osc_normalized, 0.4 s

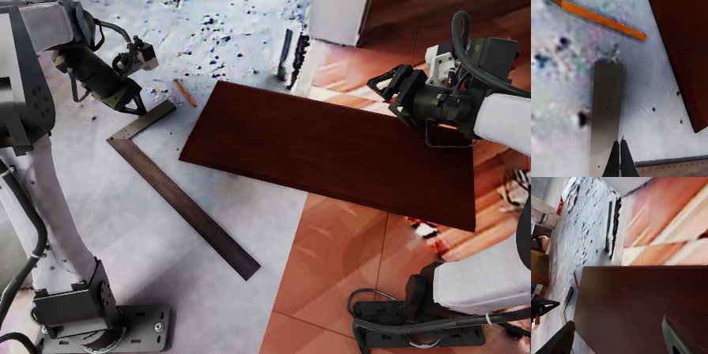R 383 -237 138, 72 46 -52, -6 -70 -71, 77. L 430 256 51, 14 -38 -91, -64 -74 21, 0. Camera -106 2 617, 54 -2 -84, -2 -100 1

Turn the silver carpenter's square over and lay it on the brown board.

[0.007, -0.025, 0.016, -0.060, -0.041, 0.030, -0.65, -0.024, 0.039, -0.076, 0.112, 0.017, -0.043, 1.00]
